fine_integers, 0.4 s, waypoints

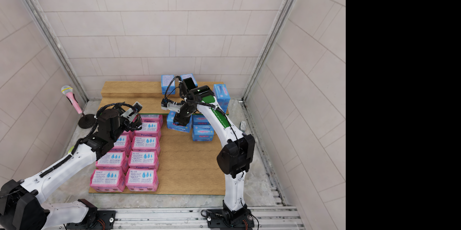R 396 -80 223, 20 41 -89, -95 29 -8, 57. L 403 139 281, 94 -21 -27, 34 68 65, 92. Camera -105 -59 860, 64 0 -77, -1 -100 -1
39569,-8021,22275,-16312,21584,2910,5694,40332,13856,28145,8660,16470,3644,9243

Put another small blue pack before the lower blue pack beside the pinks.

40689,-6752,14815,-18761,19968,4813,1578,41001,13526,27500,8804,16656,3483,9280
